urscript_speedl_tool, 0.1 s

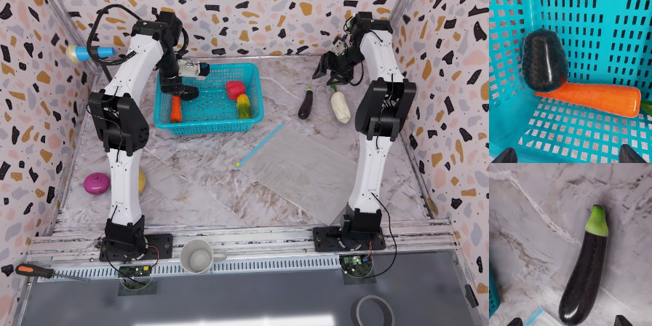R 264 715 702, -42 89 20, 90 44 -7, 55. L -219 700 664, -3 97 26, 11 26 -96, 69. Camera 842, 0 88 47, 100 0 0

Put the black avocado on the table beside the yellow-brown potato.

speedl(in_tool([0.000, 0.000, 0.000, 0.00, 0.00, 0.00]), a=5) # right
rq_move(99) # right
speedl(in_tool([0.003, -0.008, 0.002, 0.02, 0.02, -0.02]), a=5) # left
rq_move(60) # left
